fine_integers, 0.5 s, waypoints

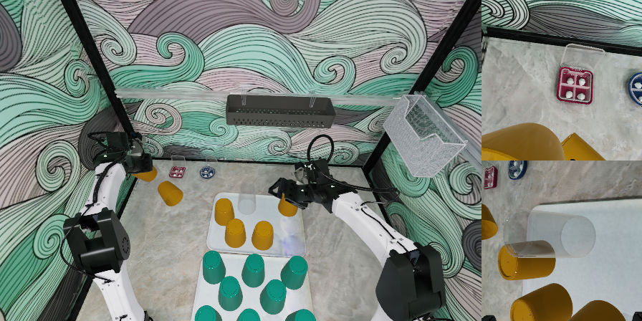R 432 -84 183, 41 60 -69, 8 -77 -63, 86. L 547 425 193, 69 -8 -72, 4 -99 16, 13. Camera -46 39 852, 69 3 -72, 5 -100 1
43156,-8374,18323,-23969,858,-5475,8585,54707,42487,19309,27971,1471,11085,1272

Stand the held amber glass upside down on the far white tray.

40535,-6202,22087,-20877,2104,-4909,8670,51388,36435,22521,25271,2366,9306,22
